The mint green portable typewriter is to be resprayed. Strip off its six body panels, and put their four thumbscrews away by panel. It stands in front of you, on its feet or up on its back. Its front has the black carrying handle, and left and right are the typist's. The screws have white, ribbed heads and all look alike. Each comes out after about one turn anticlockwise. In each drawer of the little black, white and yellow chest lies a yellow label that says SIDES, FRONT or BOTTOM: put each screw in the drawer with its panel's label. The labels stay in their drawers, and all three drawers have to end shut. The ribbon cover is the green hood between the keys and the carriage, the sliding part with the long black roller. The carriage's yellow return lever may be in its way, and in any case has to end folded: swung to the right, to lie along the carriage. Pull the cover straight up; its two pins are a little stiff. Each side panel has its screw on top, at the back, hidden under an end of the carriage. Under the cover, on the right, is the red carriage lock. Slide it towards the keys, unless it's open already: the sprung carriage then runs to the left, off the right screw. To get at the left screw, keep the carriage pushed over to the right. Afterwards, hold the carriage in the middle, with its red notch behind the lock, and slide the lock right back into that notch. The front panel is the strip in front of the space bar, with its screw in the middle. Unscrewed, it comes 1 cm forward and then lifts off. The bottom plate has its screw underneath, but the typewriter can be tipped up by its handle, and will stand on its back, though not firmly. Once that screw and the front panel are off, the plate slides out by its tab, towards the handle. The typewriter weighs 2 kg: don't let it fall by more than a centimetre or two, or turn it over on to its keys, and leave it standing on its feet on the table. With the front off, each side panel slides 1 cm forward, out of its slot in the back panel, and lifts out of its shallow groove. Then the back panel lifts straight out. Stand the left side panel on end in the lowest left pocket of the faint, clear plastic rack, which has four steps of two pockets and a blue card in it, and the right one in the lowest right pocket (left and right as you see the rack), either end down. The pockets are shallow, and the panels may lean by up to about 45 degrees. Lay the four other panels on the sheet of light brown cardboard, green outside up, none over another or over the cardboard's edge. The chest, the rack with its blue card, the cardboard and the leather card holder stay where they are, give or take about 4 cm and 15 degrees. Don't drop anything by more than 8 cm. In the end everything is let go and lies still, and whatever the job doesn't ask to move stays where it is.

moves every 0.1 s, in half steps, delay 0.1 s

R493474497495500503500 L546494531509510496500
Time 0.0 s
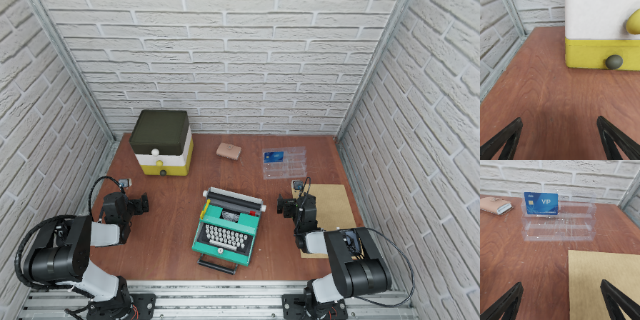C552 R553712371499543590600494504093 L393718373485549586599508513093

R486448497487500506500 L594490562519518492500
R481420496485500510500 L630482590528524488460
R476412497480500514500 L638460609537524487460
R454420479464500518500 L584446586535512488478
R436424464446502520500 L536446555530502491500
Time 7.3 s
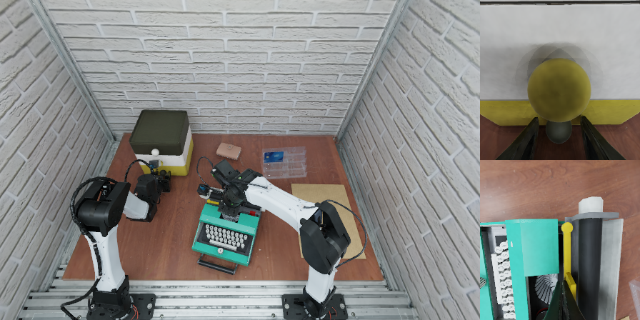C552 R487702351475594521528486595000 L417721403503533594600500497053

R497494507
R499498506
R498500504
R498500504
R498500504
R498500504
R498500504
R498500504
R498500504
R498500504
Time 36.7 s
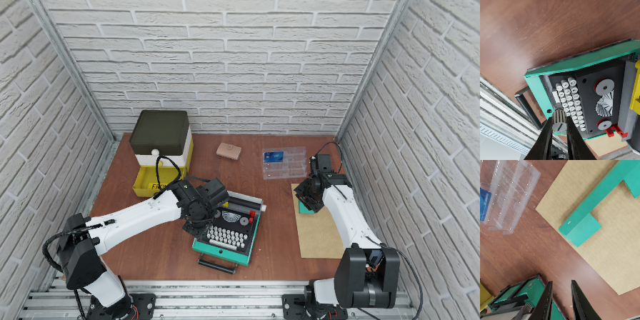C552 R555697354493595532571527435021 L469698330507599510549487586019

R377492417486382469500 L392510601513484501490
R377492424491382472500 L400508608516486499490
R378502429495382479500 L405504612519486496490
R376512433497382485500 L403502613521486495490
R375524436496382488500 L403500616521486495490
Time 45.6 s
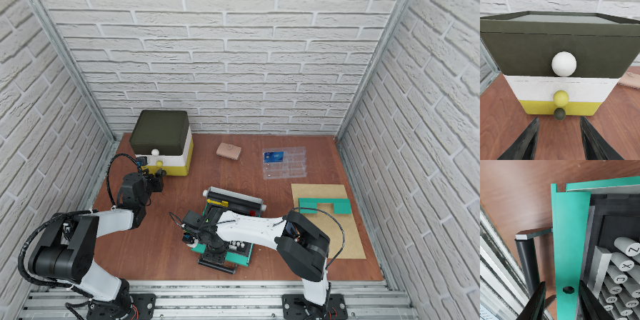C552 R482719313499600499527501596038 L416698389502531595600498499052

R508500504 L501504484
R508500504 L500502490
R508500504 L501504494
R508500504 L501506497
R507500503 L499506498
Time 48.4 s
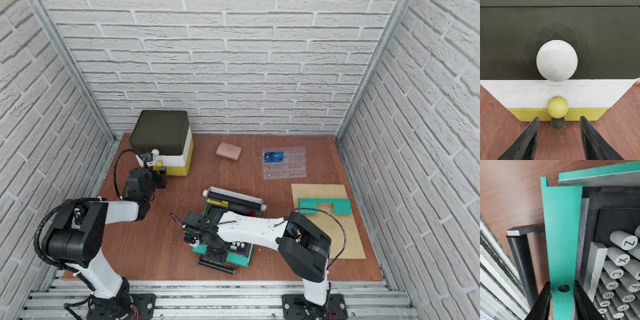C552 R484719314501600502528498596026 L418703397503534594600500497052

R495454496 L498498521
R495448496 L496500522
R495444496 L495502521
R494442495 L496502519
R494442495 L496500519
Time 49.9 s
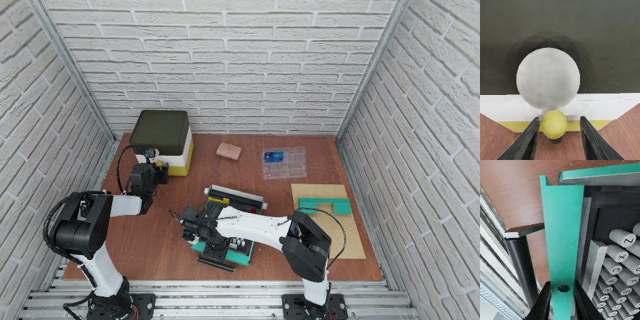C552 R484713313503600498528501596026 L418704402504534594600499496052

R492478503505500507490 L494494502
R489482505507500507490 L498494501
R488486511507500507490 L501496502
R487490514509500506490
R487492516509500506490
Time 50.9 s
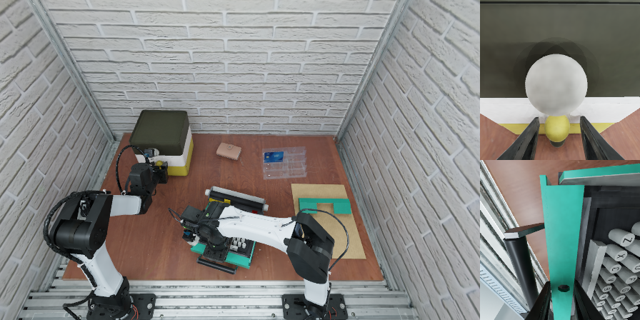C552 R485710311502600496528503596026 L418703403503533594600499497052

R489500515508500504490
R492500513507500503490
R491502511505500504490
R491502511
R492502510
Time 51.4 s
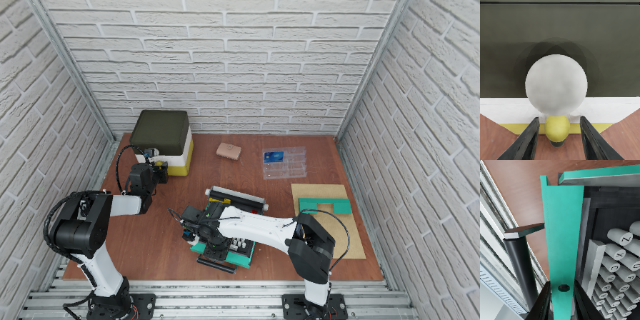C552 R484709311502600497529502596026 L418703403503533594600499497052

R492502510
R494502509
R496502508
R496502508
R497502507
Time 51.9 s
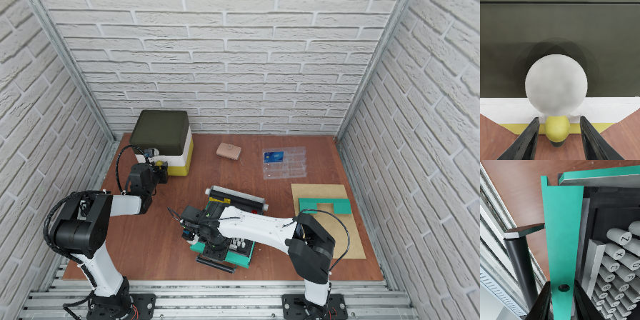C552 R484709312501600498529502596026 L418703403503533594600499497052

R496502505
R498502504
hold
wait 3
R522456507507528500490 L499500498498500501465
R544410514514562503490 L499500498498500501465
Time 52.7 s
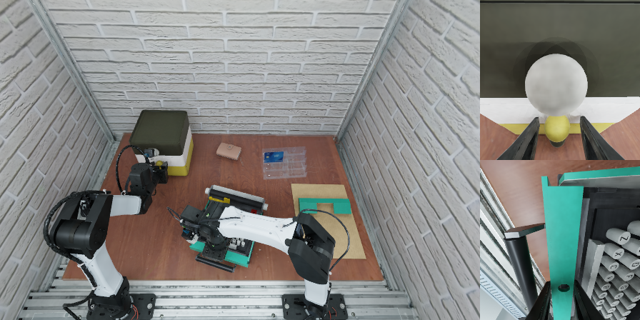C552 R484709313501600499529500596026 L418703403503533594600499497044

R583382525520596508490 L498500462498500501481
R623370534521626510490 L500502422500502500489
R676412534515638507490 L496502386498502501489
R694488509490632507500 L495502370497500499489
R691570492471620503500 L497502373
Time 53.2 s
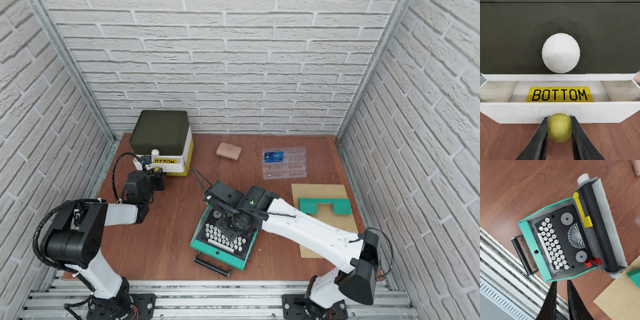C552 R497679326481593533575492565011 L417703392503533594600499497029

R676598490464612508500 L498502375
R500500500500500500500 L500500500
R500500500500500500500 L500500500
R470516489491488497500 L501498516
R521578478470508489500 L500500478
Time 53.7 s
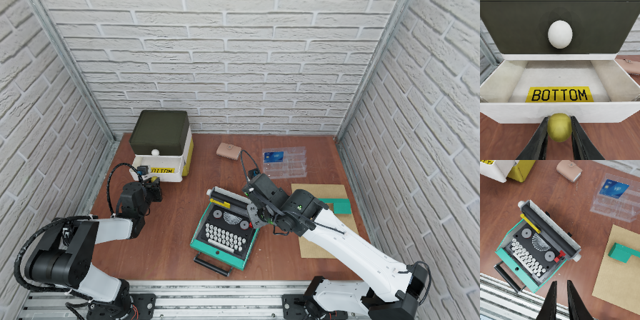C552 R515669334482583554594497535011 L416703382503534594600499497029

R514592464460502484500 L496500481
R498594458456498486500 L498500490
R495594457456498486500 L501500502
R495594457455498487500 L502500510
R496586459459498490500 L501500512
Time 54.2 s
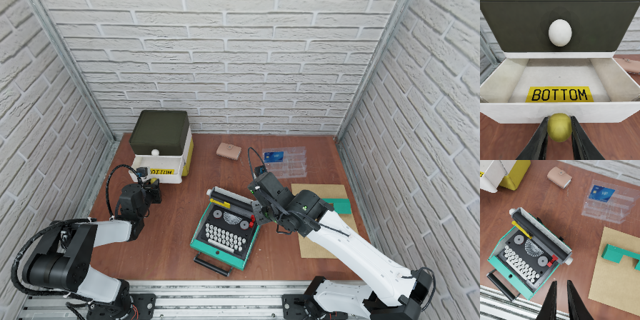C552 R518670336487582556595494531011 L416703381503534594600499497029

R495564462465498495500 L501500512
R494536467477498502500 L501500512
R494514477483498504500 L502500510
R494508485491498504500 L502500510
R495504493495498503500 L501500509
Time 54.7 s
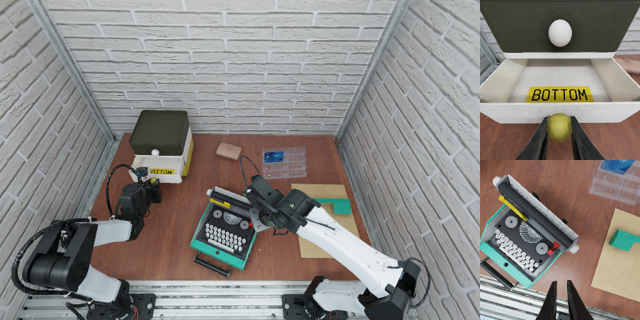C552 R518679332490590542595495532011 L416703381503534594600499497029

R496500498 L502500506
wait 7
R499498503
R499498503
hold
R501498502
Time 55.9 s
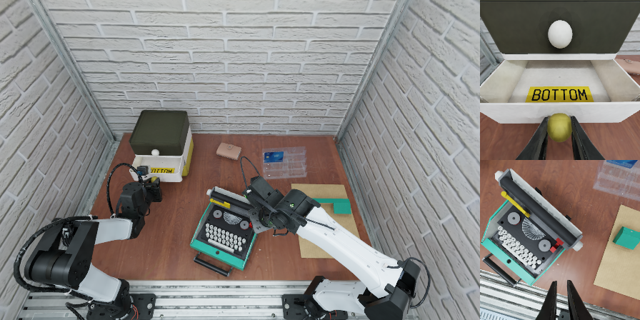C552 R517680331489591540594497533011 L416703382503534594600499497029

R502500499500500500500
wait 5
R464528486489476495509 L499500467
R427556472482452491509 L499500432
R395582461473430489506 L498502433
R380594457468420488500 L496502452
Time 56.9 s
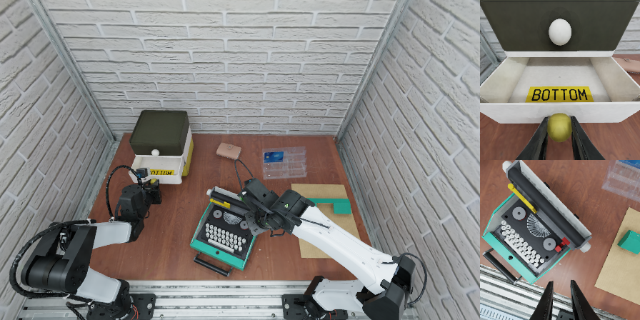C552 R513684329487593535590496544020 L416703378503534594600499497029

R377590456468416493500 L497500482
R373586454468414496500 L496500488
R369578455469412497500 L496500488
R364572455468412500500 L496500488
R401544466478436503500 L498500490
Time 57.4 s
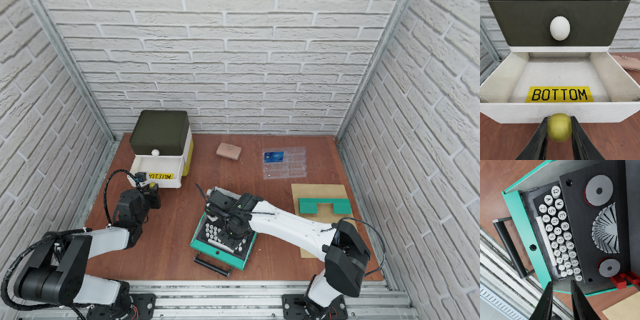C552 R492704321488599508558501581020 L416703375503534594600499497029

R444520475485460506500 L497500492
R477498484492480506500 L498500497
R485490489495490506500
R488490489493492505500
R490492490493494505500
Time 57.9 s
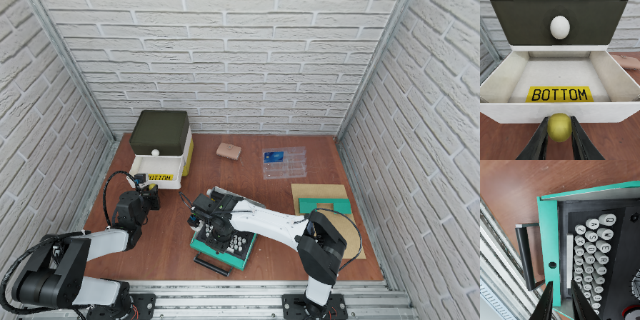C552 R483709319486599499540506591020 L416703374503534594600499497029

R492494491494496502500
R497498492
R499502496
R502506496
R502508496
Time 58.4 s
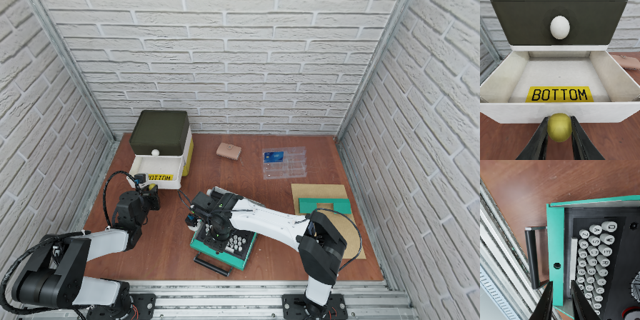C552 R481707318483599497538509592020 L416703374503534594600499497029

R502506499
R502504499
hold
hold
hold
R501522497498500494500 L500500500500500500525
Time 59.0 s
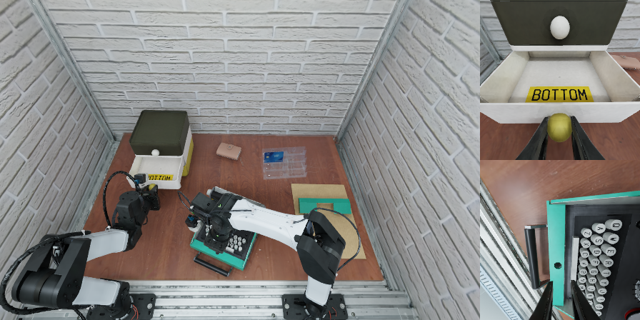C552 R481708318484599496538509592020 L416703374503534594600499497029

R502544492494500487500 L500500500500500500525
R502554492491500484500 L501490470502508503517
R503550493493500486500 L501482438503516508500
R501534497496502491500 L507482429494536519500
R497522499498502494500 L508492441481554533500
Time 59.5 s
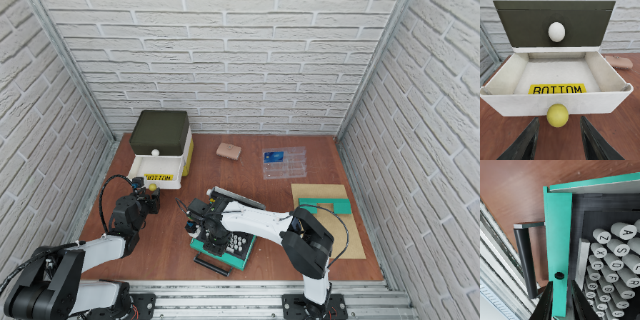C552 R482716316493599491538511592020 L417700368507530595600500493052

R497518499498502494500 L515516451465568544486
R497516502 L527534447454580549486
R498510504 L537532441452586550493
R499504503 L538530432451590549500
R499502503 L537532423451592549500
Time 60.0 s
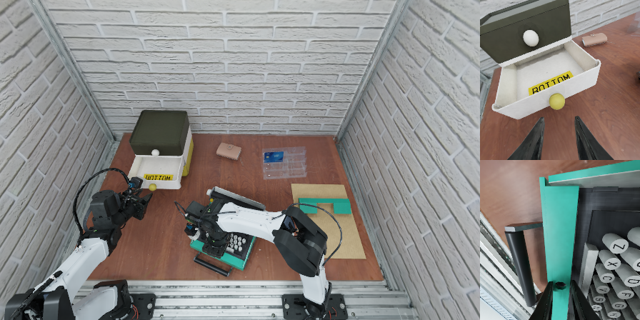C552 R482719316496599490537511592020 L415696362529546584588521458039

R498502504 L534532418451590546500
R498502504 L529532412450590544500
R498502504 L527528409450588544500
R499502503 L523520406452588543500
L520516403452588543500
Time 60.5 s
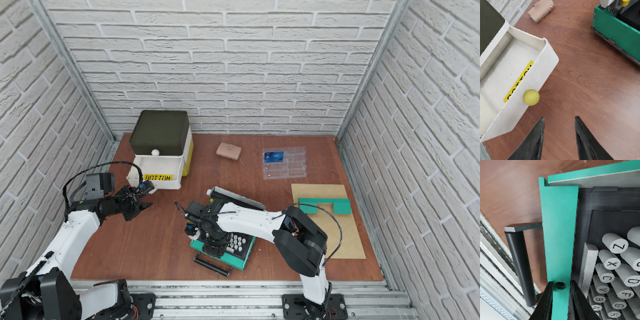C552 R482719316496599490538511592020 L419696355543574552549529418039

R499502503 L517514401451586546500
L513512399450586547500
L505508399450584547500
L501506400449582550500
L494504414459558536500
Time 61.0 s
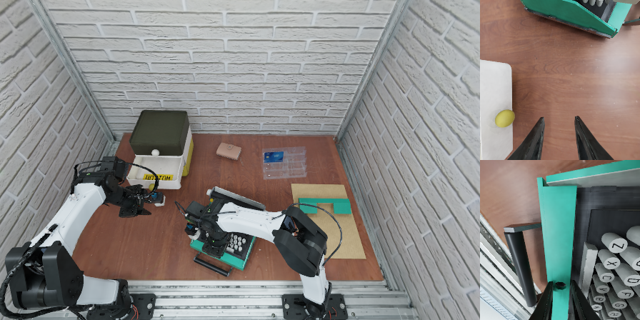C552 R482719316496599490539511591020 L422697346535592515495518402039

L491502431467536523500
L487500446474518511500
L492496460478510508500
L493496466481506504500
L496496469482504503500
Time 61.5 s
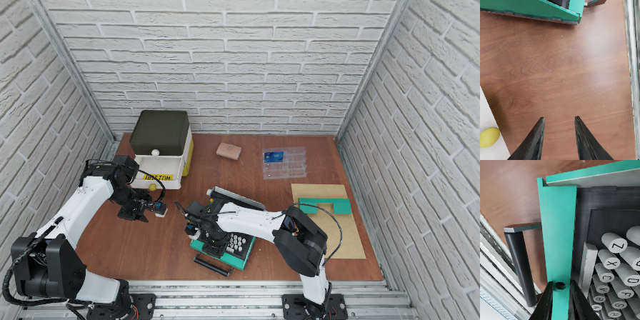C552 R482719316496599490539511591020 L422698340525597500475507403039

L497496471484504501500
L499498474486502500500
L500498478490502500500
L500500486493500500500
L502500492
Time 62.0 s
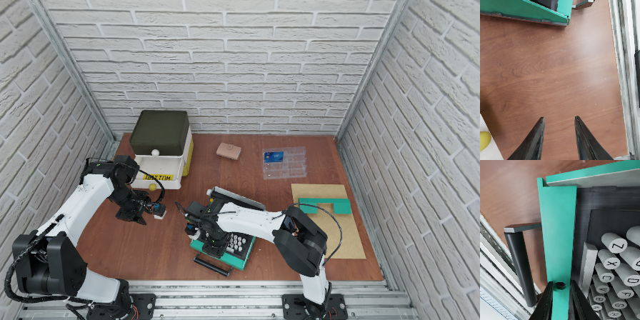C552 R482719316496599490539511591020 L421697337524597494473500404039

hold
hold
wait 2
R498502494
R498502490
R496502488
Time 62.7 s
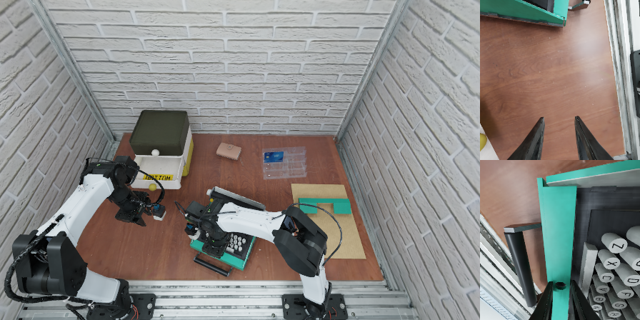C552 R482719316496599490539511592020 L421697336524597492473499404039

R494502485
R492502478
R492502478
R494502480
R499500488
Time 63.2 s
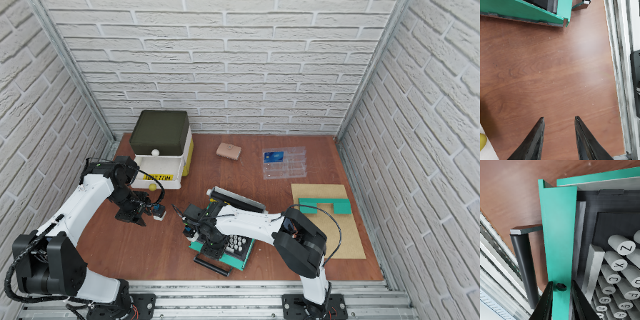C552 R481719314496600492538509592020 L421697336524597492473499404039

R500500490
R500500490
R500500490
R500500490
R500500490
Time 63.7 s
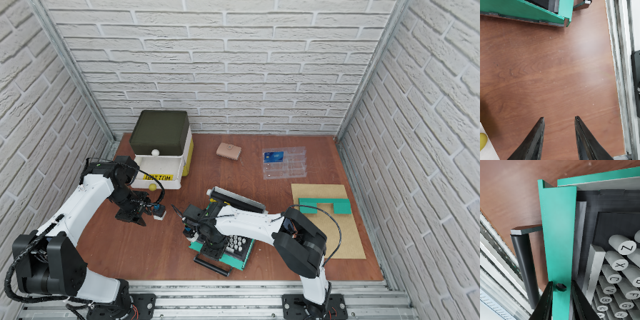C552 R481719314497600492539509592020 L421697336524597493474499404039

R500500490
R499500491
R499502491
R499500491
R499500491
R499502491
R499500491
R497500492
R499500491
R497500492
R496502491508500497510
R494502487522500492510
R497500492522500492505
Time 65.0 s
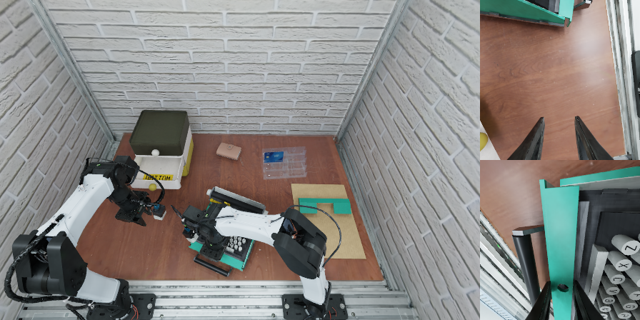C552 R480719313497600493539507592028 L421697336524597493474499404039

R501500502515502494500
R506498513508504497480
R506498513504502499480
R504498509502502499486
R504498509502502499486
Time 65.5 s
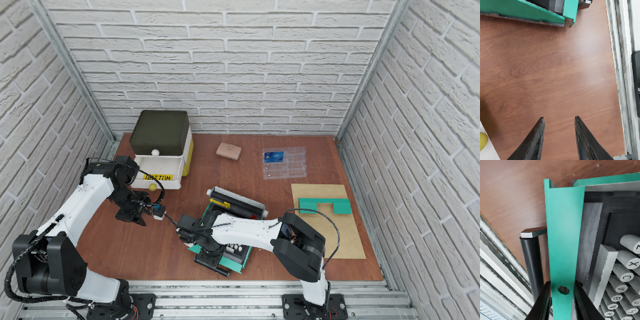C552 R479719311499600500539500592025 L421697336524597493474499404039

R505498507502500499486
R505498507
R503498508
R505498507
R503498505
R503498505
R502498503
R502498503
R502498503
R502498503
R502498503
R502498503
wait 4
R500488500
R499480496
R498470494
R494464492
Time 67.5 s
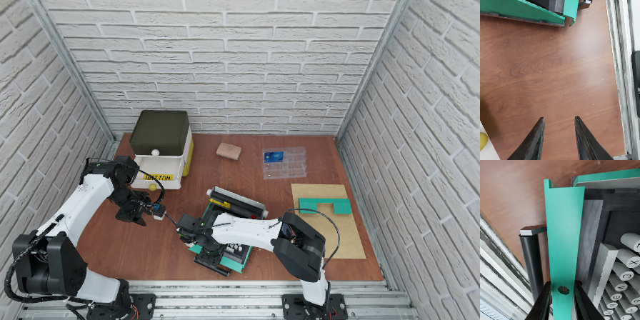C552 R480719311501600499538500592025 L421697336524597493474499404039

R489466498
R484472501505504507490
R481476501504502509490
R481476501504502509490
R480478502504502509490
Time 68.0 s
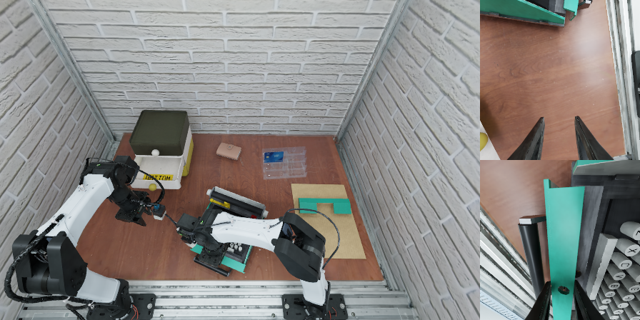C552 R482718311504600498538500592025 L421697336524597493474499404039

R480478502504502509490
R480480502504502509490
R486484500503502508490
R491492501
R496498501
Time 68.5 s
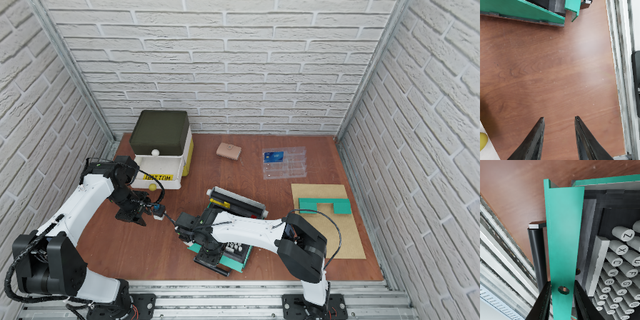C552 R480715311501600499539500592025 L421697336524597493474499404039

R496502501
R496502501
hold
hold
hold
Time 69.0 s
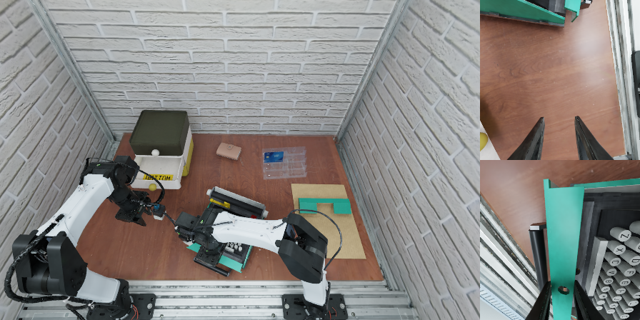C552 R479714311500600500539500592025 L421697336524597493474499404039

hold
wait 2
R506462501502506499490
R511422502504512499490
R534380510513542501490
R562358516520568501490
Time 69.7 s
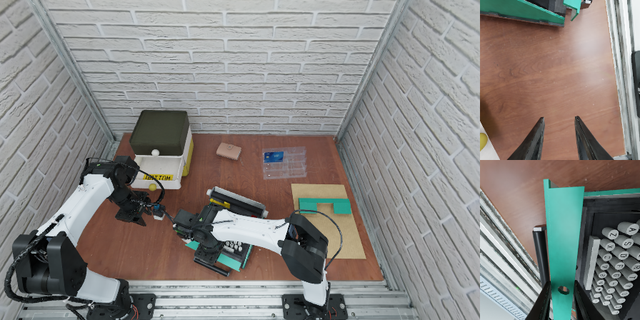C552 R478709312498600502543500590025 L421697336524597493474499404039

R610376526525592505490 L542510476502504496500
R643404537526606509490 L585518451504506492500
R669452548522608514490 L620524431508508487500
R677486560523608518490 L631516436513504484500
R670508560523602523490 L631516446515498483500
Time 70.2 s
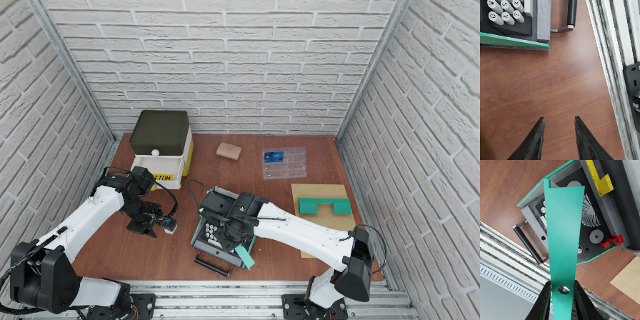C552 R499686317491598519584497555025 L434701326525596490465499406039

R654510561525598529490 L634520451514494481500
R646506567527594532490 L637522452512492482500
R643504569528592534490 L639520455512490479500
R643504569530588533490 L643518457514490478500
R639506567528586534490 L644518461515490480500
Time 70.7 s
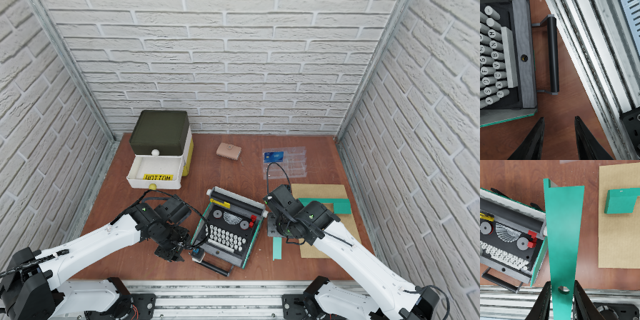C552 R534686327492591540599512492025 L459708309531594490457505410039

R636506566529582536490 L605510486513486484500
R633506569529578538490 L564504512511482488500
R628518569532576543490 L530496530510482490500
R625528572536574545490 L519492528510488493500
R596550565537562547490 L515494521508492494500
